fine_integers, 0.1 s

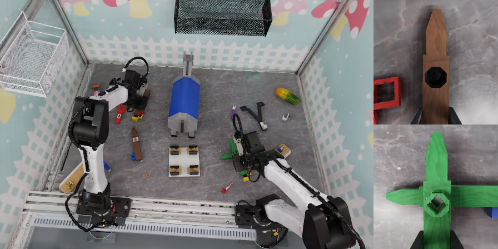R 206 -223 45, 34 11 -93, 31 -95 0, 24. L 470 232 21, 36 -9 -93, -27 -96 -1, 23. Camera -145 -12 944, 49 2 -87, 6 -100 1
20552,-22314,4515,-29922,-4806,-5582,2393,46954,23227,2052,30160,-4126,5846,2348

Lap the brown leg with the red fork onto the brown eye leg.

20569,-22321,3602,-29959,-4816,-5540,0,46939,23227,2051,30152,-4122,5843,0
